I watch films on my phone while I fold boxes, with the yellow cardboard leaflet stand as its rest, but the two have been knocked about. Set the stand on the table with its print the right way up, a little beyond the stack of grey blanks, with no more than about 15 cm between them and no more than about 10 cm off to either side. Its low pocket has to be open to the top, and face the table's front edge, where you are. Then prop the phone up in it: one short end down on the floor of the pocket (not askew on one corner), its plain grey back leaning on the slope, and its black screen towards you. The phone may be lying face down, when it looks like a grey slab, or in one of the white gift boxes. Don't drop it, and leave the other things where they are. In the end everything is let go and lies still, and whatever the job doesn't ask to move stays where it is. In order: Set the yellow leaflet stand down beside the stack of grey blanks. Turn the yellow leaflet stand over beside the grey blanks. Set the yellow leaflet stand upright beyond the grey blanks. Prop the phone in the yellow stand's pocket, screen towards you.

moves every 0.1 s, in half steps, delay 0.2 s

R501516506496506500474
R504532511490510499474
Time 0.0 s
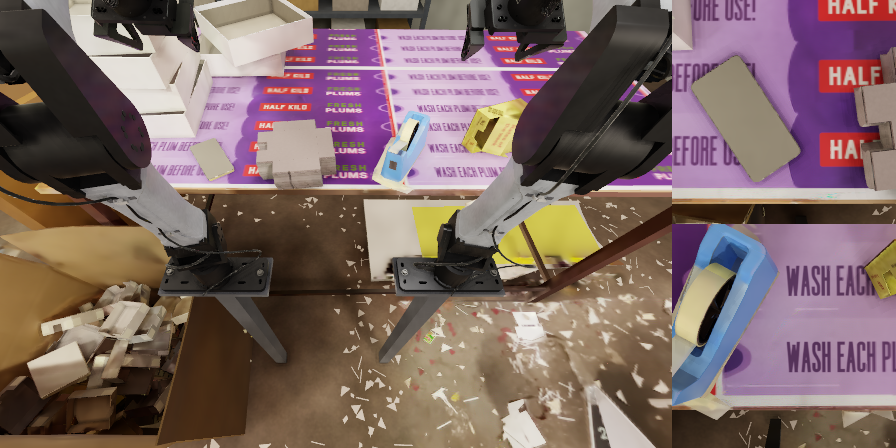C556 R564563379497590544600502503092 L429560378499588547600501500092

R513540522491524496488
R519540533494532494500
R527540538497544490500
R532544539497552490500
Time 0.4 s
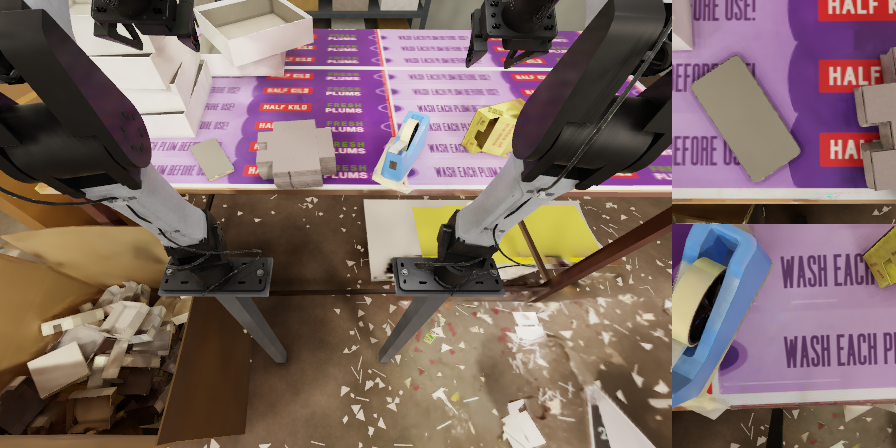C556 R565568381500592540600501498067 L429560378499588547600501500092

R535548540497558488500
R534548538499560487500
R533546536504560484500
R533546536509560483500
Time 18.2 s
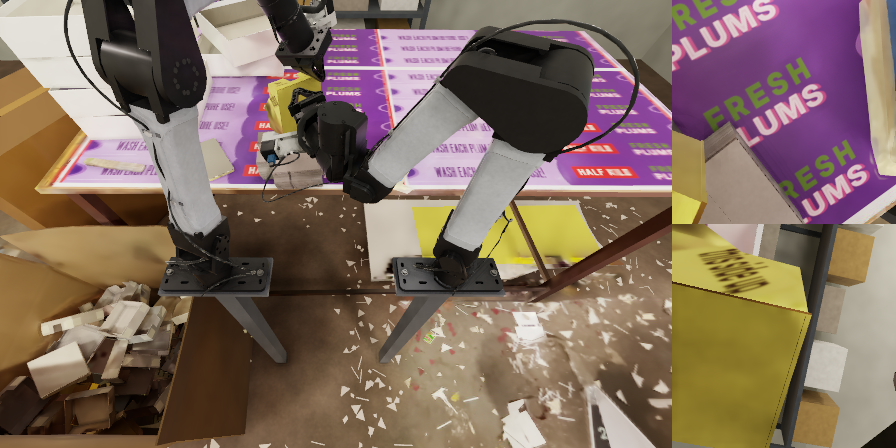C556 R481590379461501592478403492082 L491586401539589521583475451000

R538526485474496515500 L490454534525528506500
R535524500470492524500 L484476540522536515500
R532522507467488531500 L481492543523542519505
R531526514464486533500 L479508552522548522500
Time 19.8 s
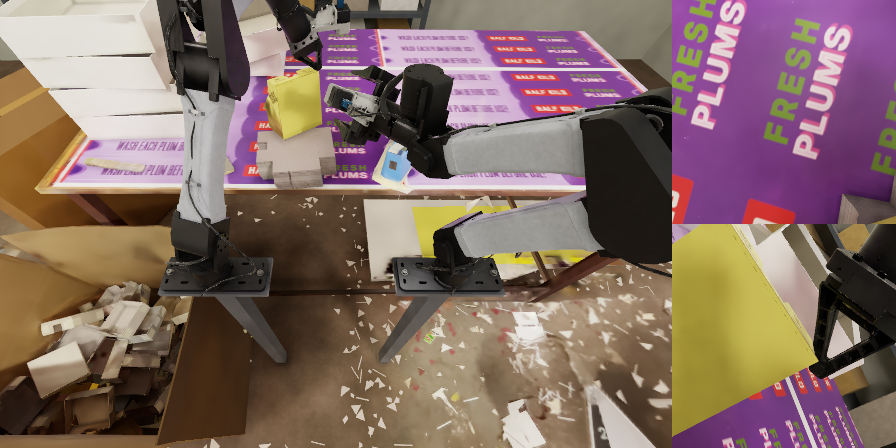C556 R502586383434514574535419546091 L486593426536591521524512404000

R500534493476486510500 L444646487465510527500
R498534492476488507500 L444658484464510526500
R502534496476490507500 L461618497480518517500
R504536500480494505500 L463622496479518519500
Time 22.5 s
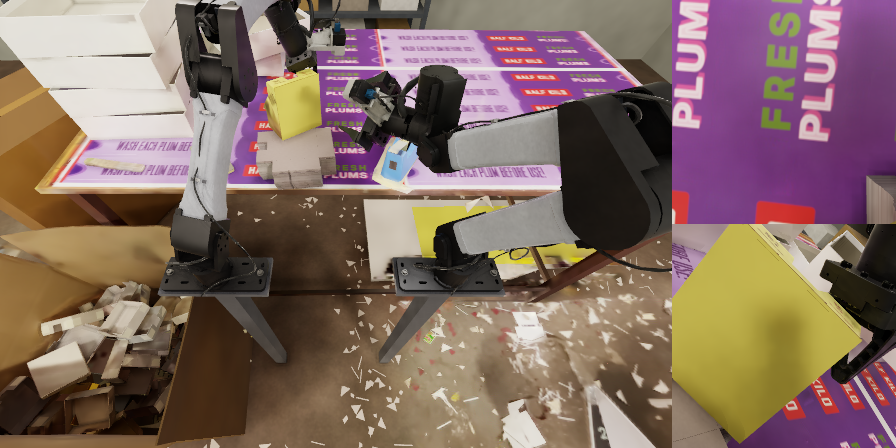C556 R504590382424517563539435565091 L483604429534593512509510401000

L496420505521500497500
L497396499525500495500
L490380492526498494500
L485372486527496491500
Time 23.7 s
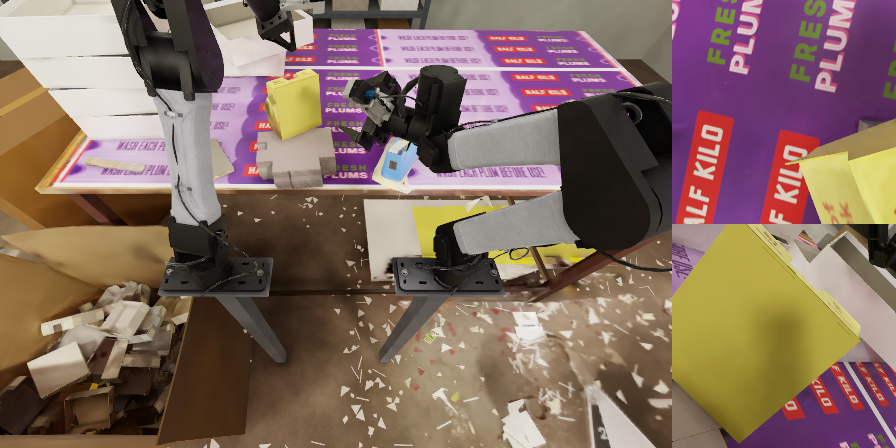C556 R504590382424517563539435565091 L471580420534590528523520405000

L452458426485472483540
L455466427485472483531
L471474447491480484520
L481478451494482485505
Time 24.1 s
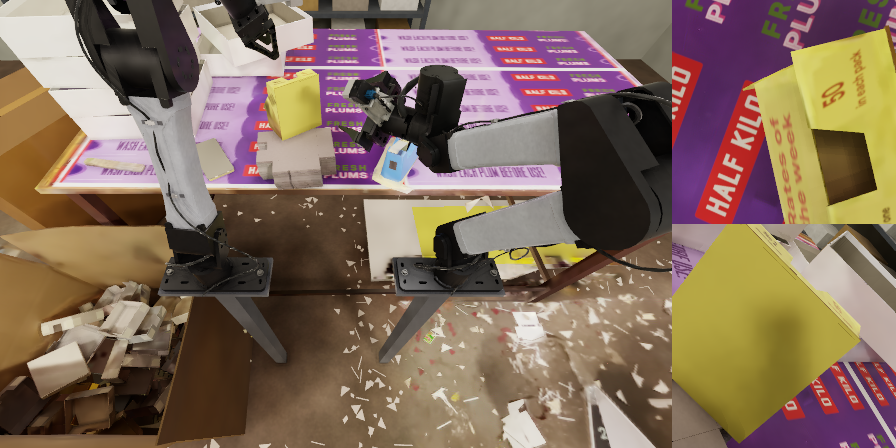C556 R504590382424517563539435565091 L462576409534590525537512408057

L485482451492482486500
L482482453492482486500
L488476468497486488500
L494486474497488488500
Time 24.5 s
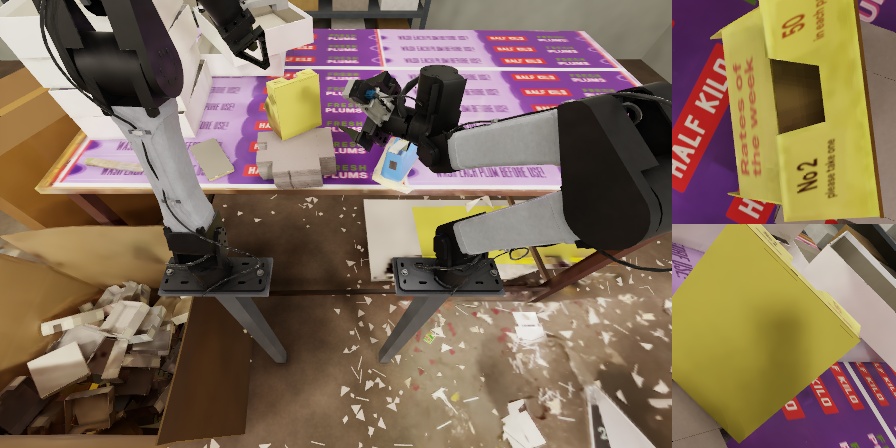C556 R504590382424517563539435565091 L458576401535591523546504412069

L498494473496490489500
L498496476497490490500
L498490485499490491500
L502488492502492492500
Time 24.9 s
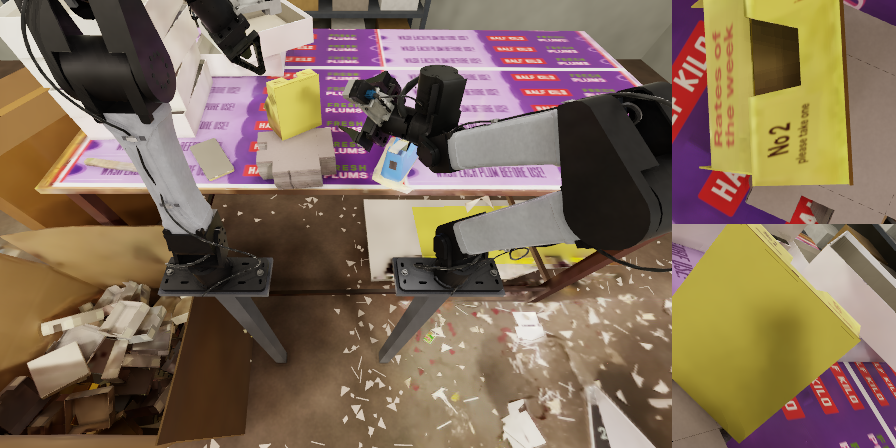C556 R504590382424517563539435565091 L456577397536591521551499414069

L502490496502494492500
L505494497502496492500
L506492499502496492500
L505488497503498494500
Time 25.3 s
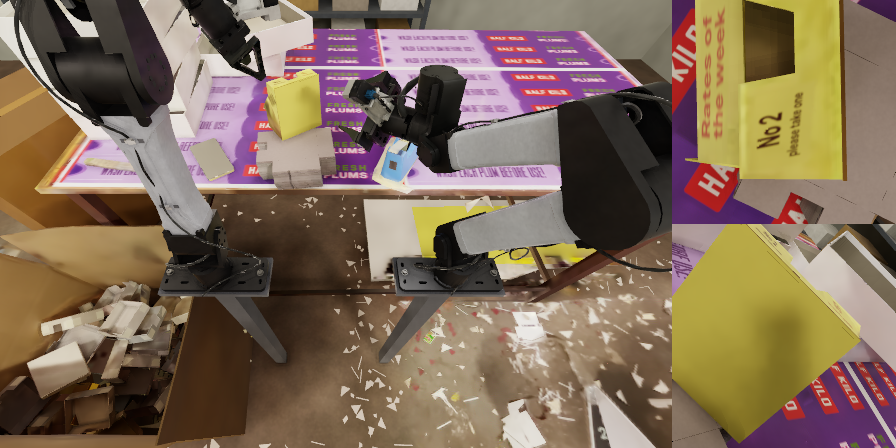C556 R504590382424517563539435565091 L456580396536591520554497416069

L505482497505498493500
L505480497505498493500
L505480497505498493500
L505478497505498493500
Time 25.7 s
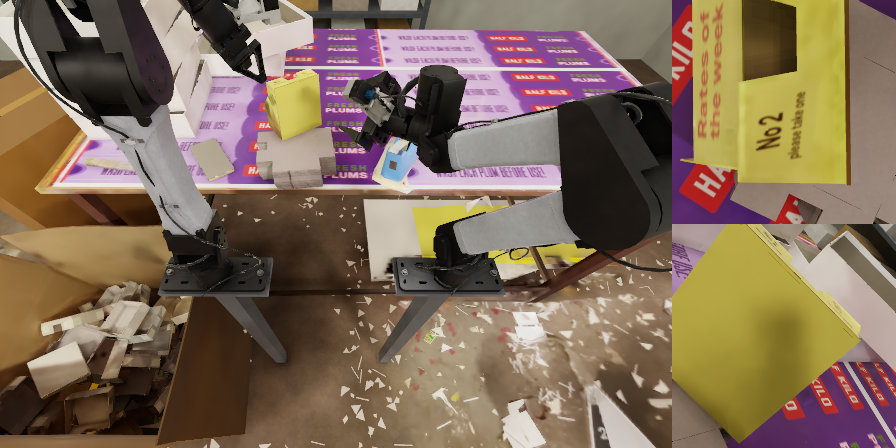C556 R504590382424517563539435565091 L456581396536591519554496416069

L505478497505498493500
L503480498506500494500
L500486500
L499492503
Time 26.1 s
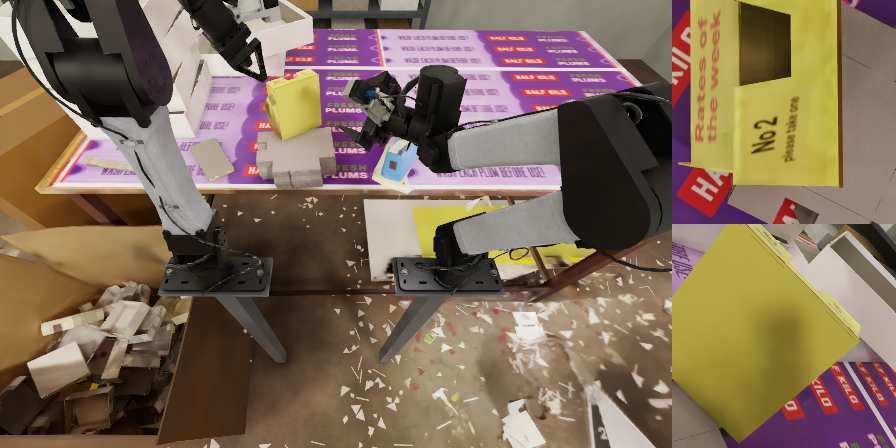C556 R504590382424517563539435565091 L456579396538590520555496416069

L499498503
hold
hold
hold
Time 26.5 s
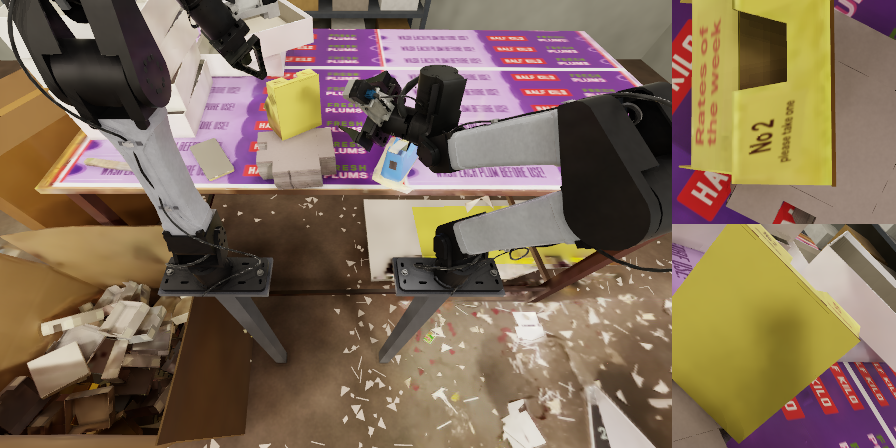C556 R504590382424517563539435565091 L457578395539590521555496417069

hold
L505512504
L513524506
L522546506501500502500
L528560504
L532568502
L530570503493500504500
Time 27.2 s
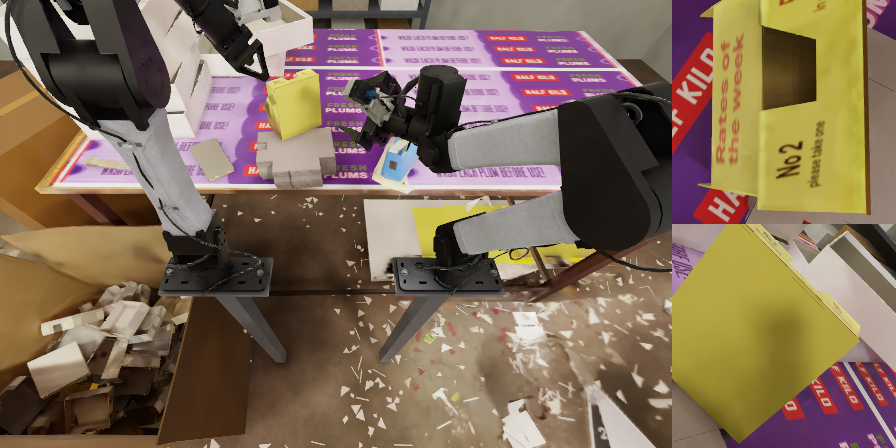C556 R504590382424517563539435565091 L457582399539588526555500417069

L524562502493498504500
L521554500493498504500
L512542497493498504500
L508532498493498504500
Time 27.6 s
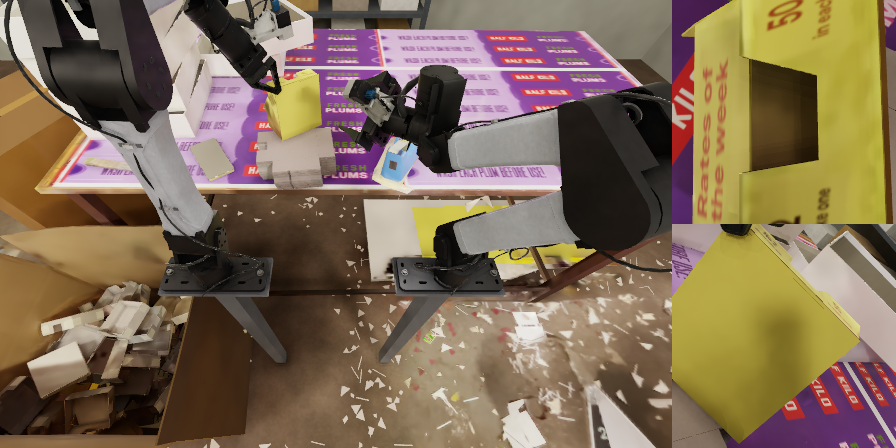C556 R504590382424517563539435565091 L462590401540587527554501416069

L505526497494498506500
L506526494492498507500
L507532491490500506495
L507538491487500505495
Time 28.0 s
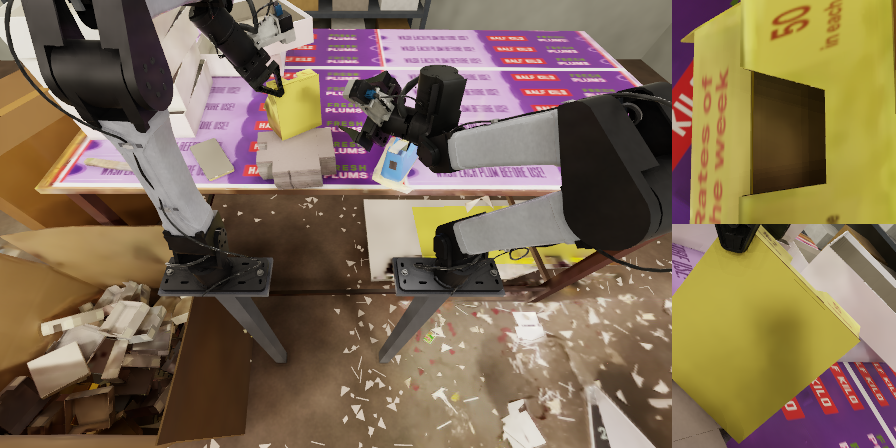C556 R504590382424517563539435565091 L463592402540587528555501417069

L505514501493500504491
L508488509498500504491
L508468509499500505491
L508452509500502504491
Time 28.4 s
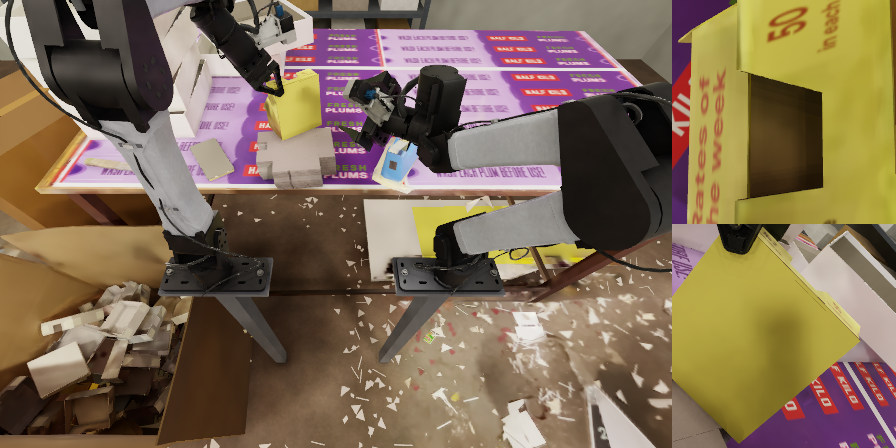C556 R504590382424517563539435565091 L463591402540587527555501417058

L507448508506504506491
L508450509512506509491
L510472508519510512491
L511488507525514515491
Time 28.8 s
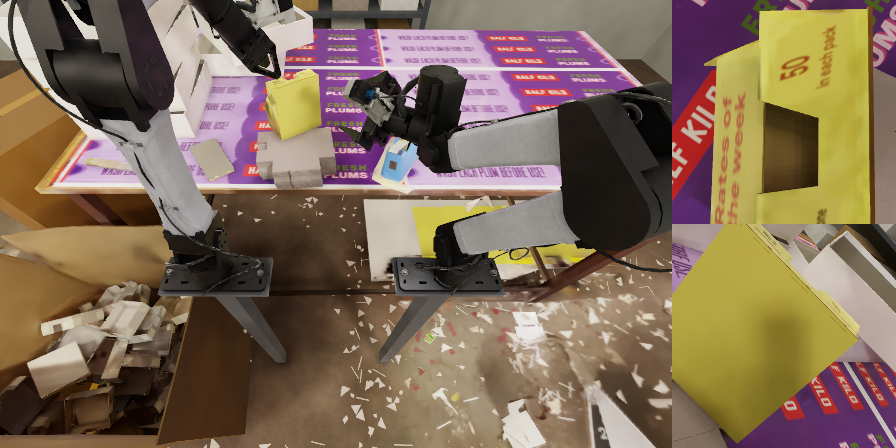C556 R504590382424517563539435565091 L463582403540586531555504417046

L510500508533518518491
L508516502534520522492
L507528500535520524495
L507532500535522524500
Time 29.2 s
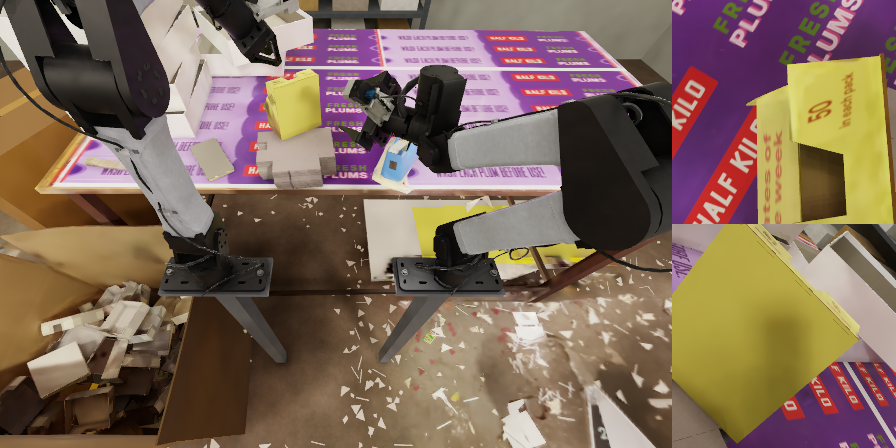C556 R504590382424517563539435565091 L465578406539580545548524416032

L507532500535522524500
L510530501535522524500
R501500502 L511530503535520524500
R499498503 L511528503536520525500
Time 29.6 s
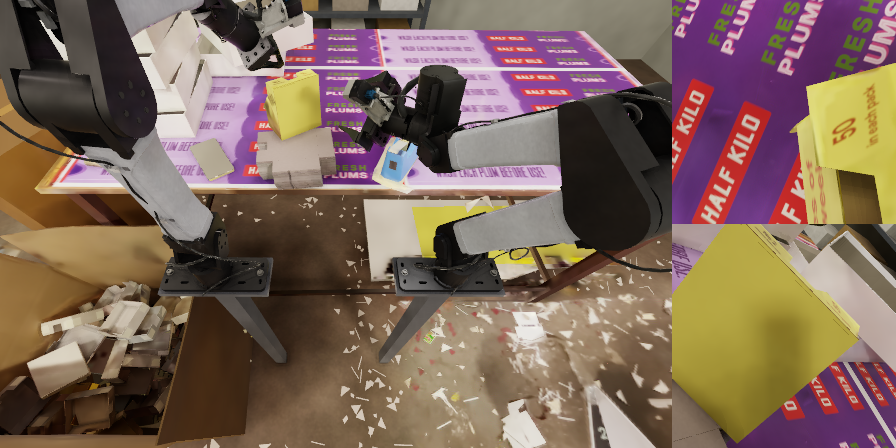C556 R504590382424517563539435565091 L466581408539572558538545419030

R504486502496500498495 L511528503536520525500
R507474500494500497495 L510530501536520525500
R510450508489498493491 L511530503536520523500
R508430518486496492491 L511532503536520523500
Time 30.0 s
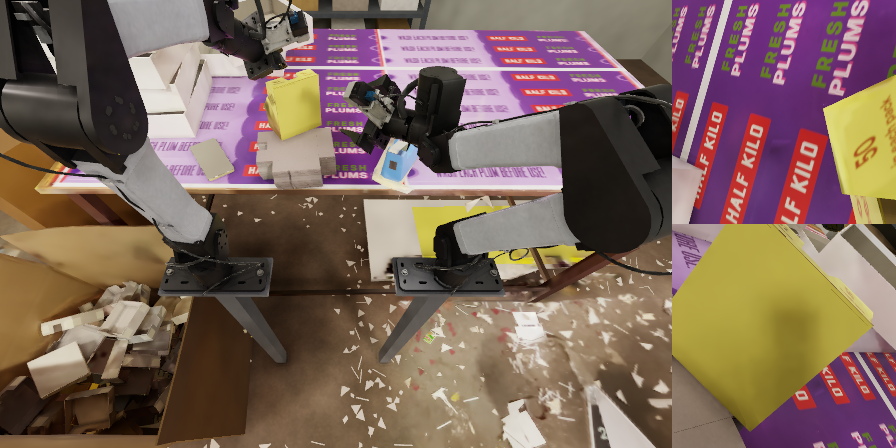C556 R505593381425522562538438569088 L467583411540559570525566430030

R507424528481494488491 L514532501535522524500
R507424531478494485491 L517532502534524522500
R502430543474492483491 L518530503535524521500
R499438549474492483491 L520534502535524521500
